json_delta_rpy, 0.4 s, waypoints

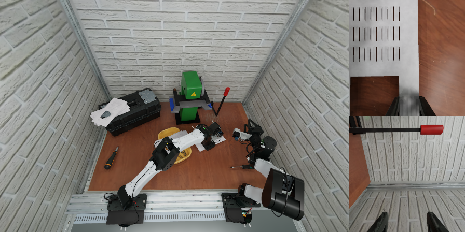R 365 -383 227, 100 2 0, 0 0 100, 45. L 318 -178 40, 16 -34 -93, -90 -43 0, 23. Camera -105 83 900, 62 -3 -79, -2 -100 3

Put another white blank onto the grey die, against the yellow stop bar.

{"right": {"position": {"x": 0.0, "y": 0.0, "z": -0.2}, "rotation": {"roll": 0.0, "pitch": 0.1, "yaw": 0.0}, "grip": 0.50}, "left": {"position": {"x": 5.3, "y": -7.8, "z": 33.6}, "rotation": {"roll": -3.8, "pitch": -2.4, "yaw": 0.1}, "grip": 0.00}}
